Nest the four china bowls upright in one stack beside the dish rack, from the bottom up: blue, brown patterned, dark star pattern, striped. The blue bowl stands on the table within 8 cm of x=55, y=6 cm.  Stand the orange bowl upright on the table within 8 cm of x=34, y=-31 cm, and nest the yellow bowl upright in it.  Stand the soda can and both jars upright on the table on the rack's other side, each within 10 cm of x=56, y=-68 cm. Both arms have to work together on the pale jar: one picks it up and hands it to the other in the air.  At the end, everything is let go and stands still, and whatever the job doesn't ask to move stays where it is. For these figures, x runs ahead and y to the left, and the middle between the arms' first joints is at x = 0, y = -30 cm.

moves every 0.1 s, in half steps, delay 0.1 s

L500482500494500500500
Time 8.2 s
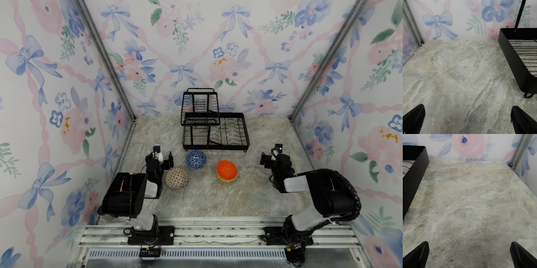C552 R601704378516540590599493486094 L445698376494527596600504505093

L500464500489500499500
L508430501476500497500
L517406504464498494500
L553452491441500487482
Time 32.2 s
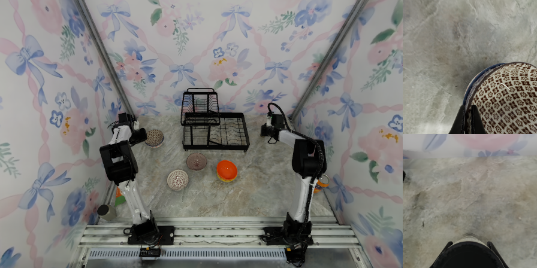C552 R605709427503570571600500496038 L413705405515587546593472524005

R500504494496500501534 L498498501500500500524
R500502494496500501530 L500498500500500500518
L502500496
R500496503 L505502496
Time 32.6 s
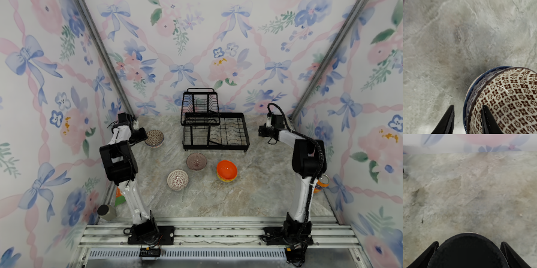C552 R605710426503572570600500496071 L413705406514587548593472524028

R501494504 L505502496
R500492506 L503502495
R501478489 L505480496
R499466472 L505460496
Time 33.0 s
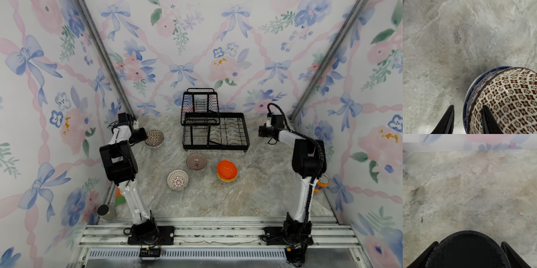C552 R605710426503572569600500496071 L413705406514587547593472524028

R499438435 L517430477497504500500
R498402409506502500500 L532410457498508501500
R518378392510508499500 L562434412497516503505
R537372386511516498500 L582454381498524504505
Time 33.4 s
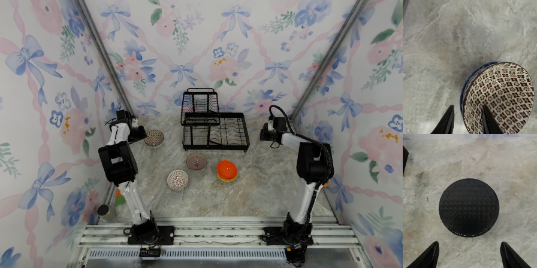C552 R604705414503574567600500496071 L414698403514587546593472524030

R559394378507524499506 L604488360498530504500
R579418374501532502506 L605506367500532506500
R589438368497536500507 L600512377505532506500
R588446363496538501500 L595508384508532506500
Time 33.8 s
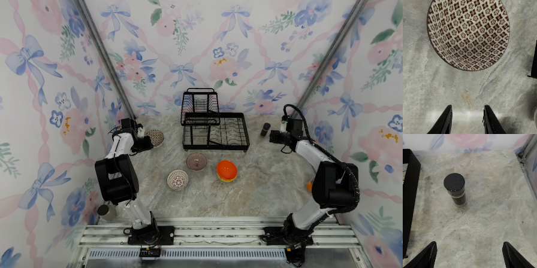C552 R611686396509570571599501487077 L429696380519590540596474513033

R586462357496538501505 L593506385508530506505
R587472353496538501500 L592506386508530506505
R588494350494538502505 L588512387508528506505
R585508350494538502500 L582516387505526506500
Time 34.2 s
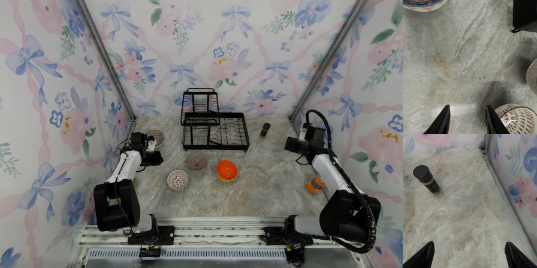C552 R625678373522570568595501468082 L445697360524589539597476497038

R582526353494536502506 L562516410504520507500
R577536357494534502505 L545514432502514506500
R569544366494528502505 L519514460498506504500
R563544377497524503500 L505516475495500504500
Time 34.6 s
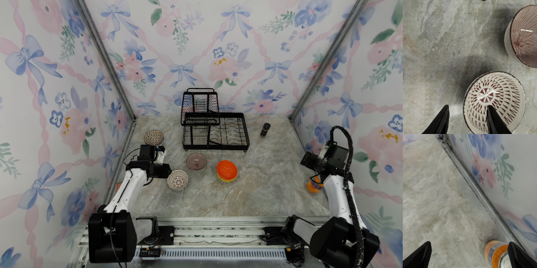C552 R641680348538571560584500446089 L456697347527588539596478483040

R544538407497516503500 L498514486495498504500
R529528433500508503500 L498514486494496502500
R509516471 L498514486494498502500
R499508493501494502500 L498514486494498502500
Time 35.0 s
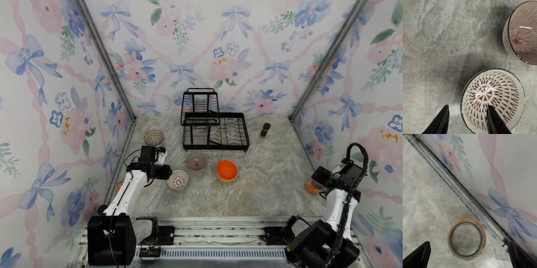C552 R649686331545572552576500435090 L456698346527588539596478483040

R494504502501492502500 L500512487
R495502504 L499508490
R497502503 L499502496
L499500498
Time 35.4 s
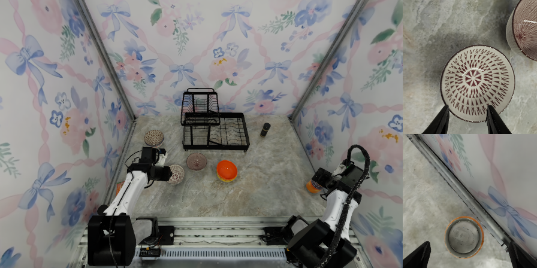C552 R649686331544572553577500436090 L456699345526589538596479484040

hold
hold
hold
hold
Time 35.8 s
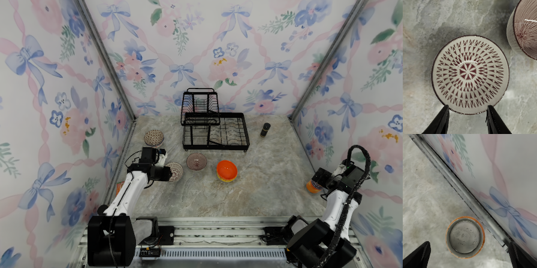C552 R649686331543572554578501437090 L456699345526589537596479484040

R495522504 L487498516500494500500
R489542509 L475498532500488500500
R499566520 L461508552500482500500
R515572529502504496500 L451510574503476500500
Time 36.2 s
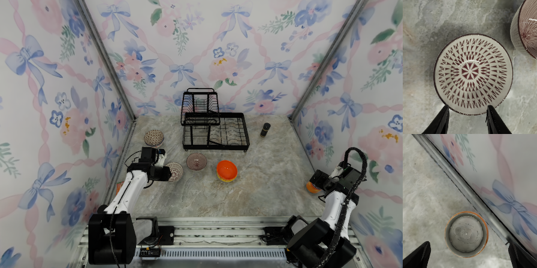C552 R647692331541574554579501438090 L455701345525590536597479487040

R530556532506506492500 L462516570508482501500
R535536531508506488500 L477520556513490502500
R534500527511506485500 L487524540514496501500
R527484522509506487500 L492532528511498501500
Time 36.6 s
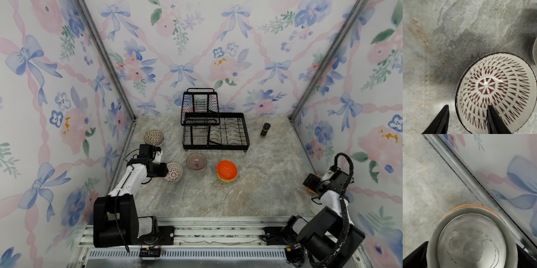C552 R648705333539576552579502438090 L450705352521590537598479495040

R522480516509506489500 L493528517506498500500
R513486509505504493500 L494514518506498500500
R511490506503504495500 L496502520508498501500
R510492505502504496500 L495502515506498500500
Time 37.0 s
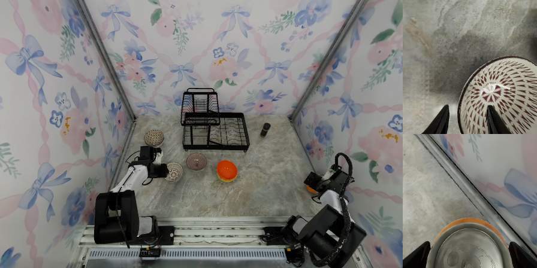C552 R649703335541573554579501438090 L450709352521590538598479495040

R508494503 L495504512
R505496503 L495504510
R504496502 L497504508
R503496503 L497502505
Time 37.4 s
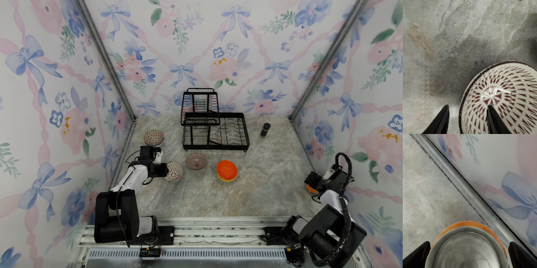C552 R650703335543572554578501437090 L449709354521589540598479495040

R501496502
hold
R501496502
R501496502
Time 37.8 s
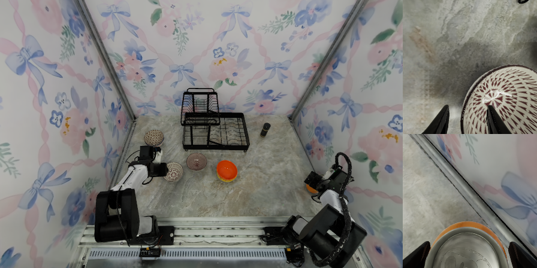C552 R650703335544572554577501437090 L449709354521589541598479496040

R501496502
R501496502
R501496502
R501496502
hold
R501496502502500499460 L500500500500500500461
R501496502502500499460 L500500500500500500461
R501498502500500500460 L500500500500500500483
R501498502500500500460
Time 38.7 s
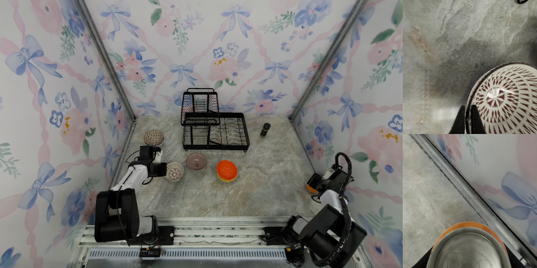C552 R650703335543572554577501437064 L449709354521589541598479496005

R501498502500500500460
R501498502500500500460
R501480502 L499482498
R501462502 L499462498
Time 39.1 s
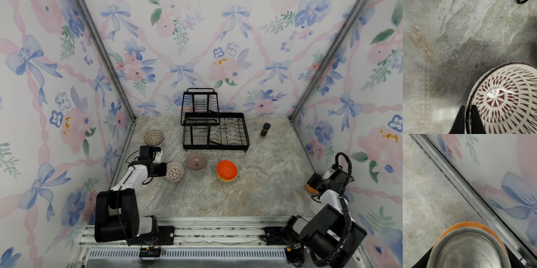C552 R650703335543573554577501437064 L449709354521589541598479496005

R503422503 L486428520500498500496
R504382507505500493490 L471396543500494500496
R498370552508494491490 L448382590506488498496
R486384594509486492490 L432394617507486496496
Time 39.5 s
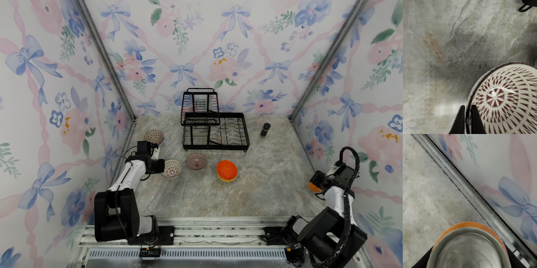C552 R650694336541575552578501437064 L445701358518590539598480500005

R469434630507480496490 L426416622503484495496
R468474641503482500490 L426426619500484494496
R471490644503486497490 L427426621503484495496
R480478655510486494490 L426424625506484495496
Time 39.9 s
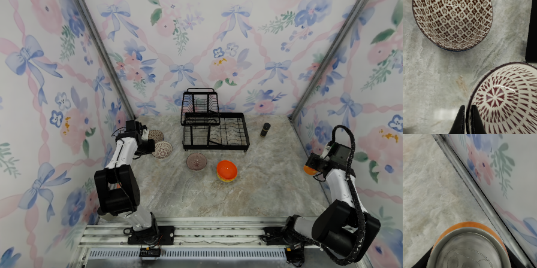C552 R643687355533576556586500449064 L431690379513590541598481511005

R487458665518486490490 L426444622506482495496
R489446674523486490490 L426466617505480493496
R489444676525484489490 L445484590502484493496
R483450676523482490490 L461494565502486493496
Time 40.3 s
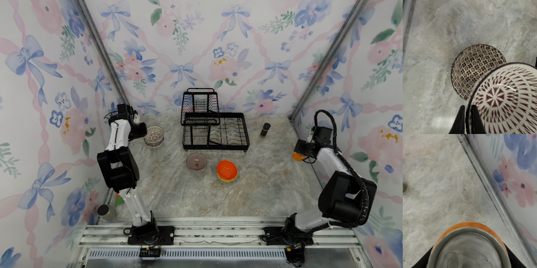C552 R638689379525578557591500460064 L417686400509589544596481520005

R477458673520482493490 L483484533503492495496
R475464670519480494490 L497472515506496495496
R474474660516480494490 L504462510507500496496
R472484645515480495490 L503458513510500496496
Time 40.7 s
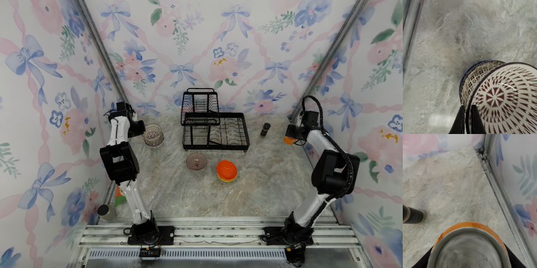C552 R634688407520575563595501469064 L413690404508591541595480525005

R476490613510482496490 L502460514510500496496
R478492588509484498490 L503464513510500496496
R485482550509488498490 L504470510510500496496
R492470528511492498490 L505480506507502496496
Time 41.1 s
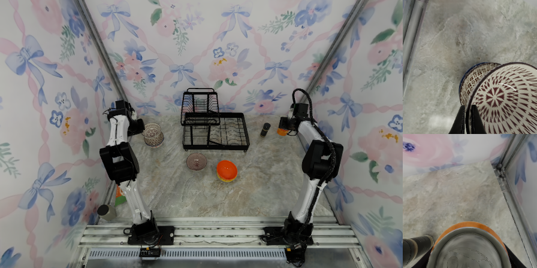C552 R631692424516575564597500476064 L413687405508590543595480525005

R495462515511494498490 L507486505505502496496
R496458517513496497490 L505486506
R496458517514496498490 L504486505
R497458518514496498490 L501492502
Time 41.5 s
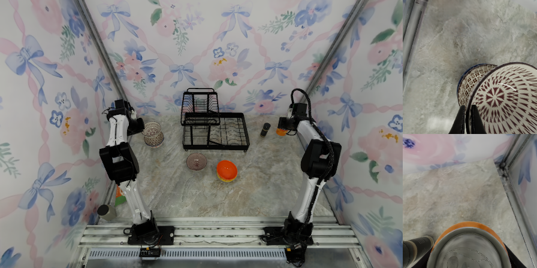C552 R630693424515576563597500477064 L413685406509589544594478524005

R497458518514496498490
R499458517514496498490
R499464514513498497490
R499472508509500498490
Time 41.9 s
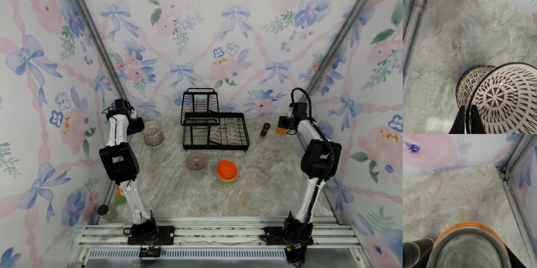C552 R630692426514574566598500479064 L414685406510589545594477524005

R501478504506500498490
R500480500
R500482500
R500484500
R500484500
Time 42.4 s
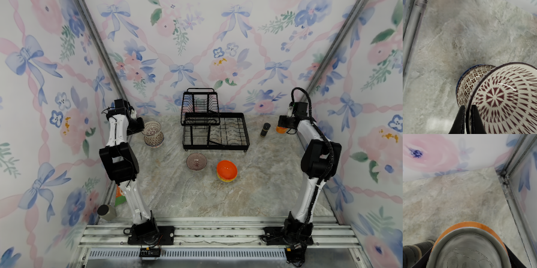C552 R630691427514573567598500479064 L414685406510589545594477524005

R502486499
R502490499
hold
hold
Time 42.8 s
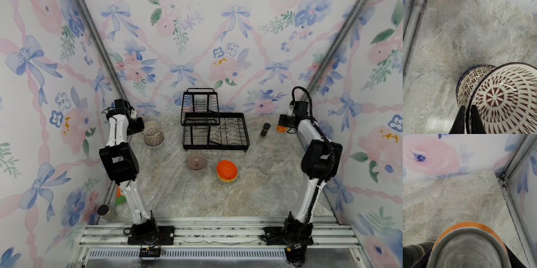C552 R630688427514572568598500479064 L414685406510589545594477524005

R503506500
R503506500
R503506500
R502506499
R502506499
R502506499
R502506499
R502506499
R502528499 L502516499
R502550499 L502532499
R502574499 L500558500
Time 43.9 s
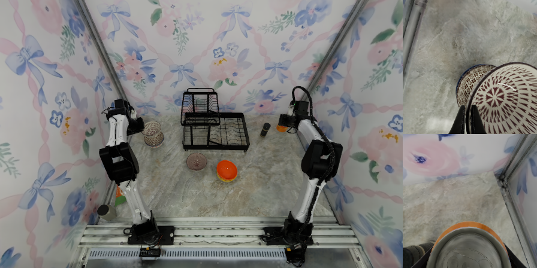C552 R630688427515571569598500479064 L414686406510589544594477524005

R499600493 L498568504
R499600493494500502490 L496554511508500503496
R499594496494500502490 L494538518512500505496
R500576497 L493522522514500504496
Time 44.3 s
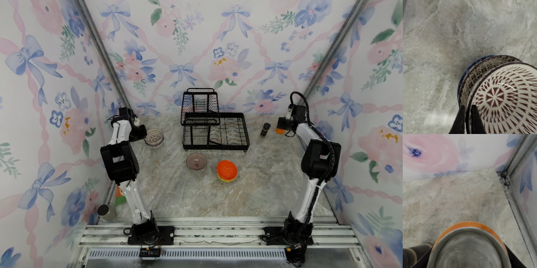C552 R630694427515570570598500479064 L415699403512591540594477525005

R500568497494500502490 L494518518511500504496
R499570493490500504490 L495510512508500503496
R496572490487500503490 L498506510507500502496
R498574489485500505490 L501504507
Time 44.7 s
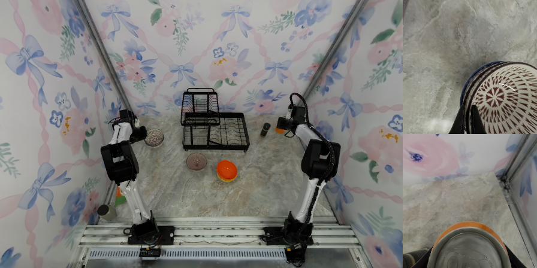C552 R630694428515567573598500479064 L414701405510590543594477525005

R498576489485500505490 L502504506
R497570487487500503490 L501504504
R495552488490500504490 L501504504
R498522494 L501504504
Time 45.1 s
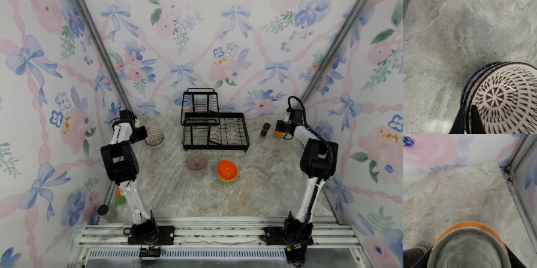C552 R630702427515570569598500479064 L413702405510589544594477525005

L501502504
L501502504
hold
hold
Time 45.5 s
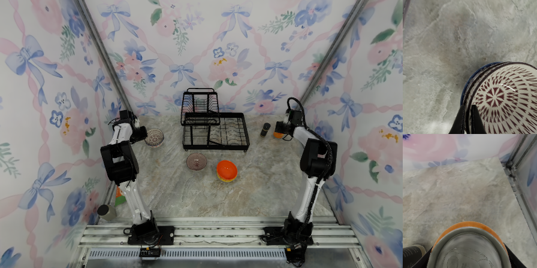C552 R630703427515571569598500479064 L413702406510589545594477524005

hold
R499500498498500501530 L500502500498500501524
R499500498498500501530 L500502500498500501524
R499502498498500501526 L500504500498500501518
R498506494 L500506494
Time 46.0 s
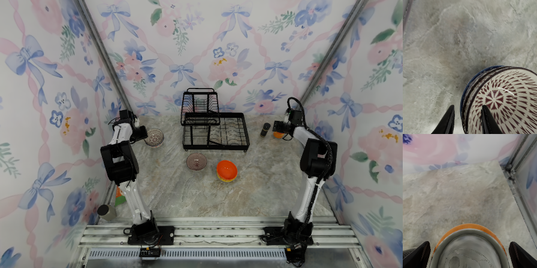C552 R630702427515570570598500479091 L413701407510588547594477524028

R496508493494500502500 L501506492
R498508491494500502500 L501506492
R498508491494500502500 L499506493
R493494477 L499484493
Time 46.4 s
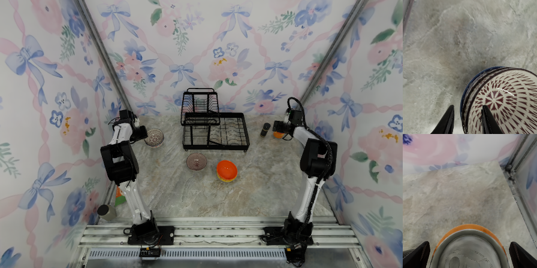C552 R630702427515570570598500479092 L413701407509588547594477524028

R491480463 L499462493
R483450428 L520434475
R475420397 L543418455
R440412385499488498496 L578442416498502501505
